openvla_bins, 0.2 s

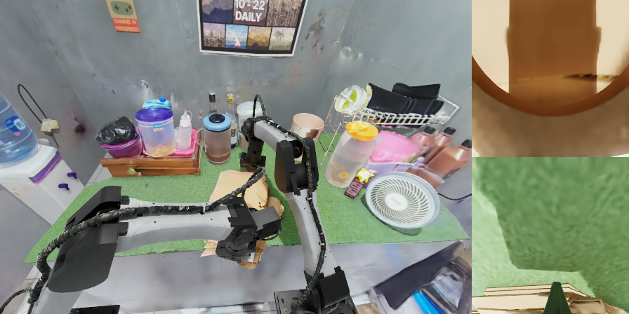R 63 76 816, -8 78 62, 98 18 -10, 0. L -1 291 568, -3 66 75, 97 19 -12, 0. Camera 637, 4 -74 -67

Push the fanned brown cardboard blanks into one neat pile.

129 125 129 131 128 129 0 126 131 126 128 128 129 0
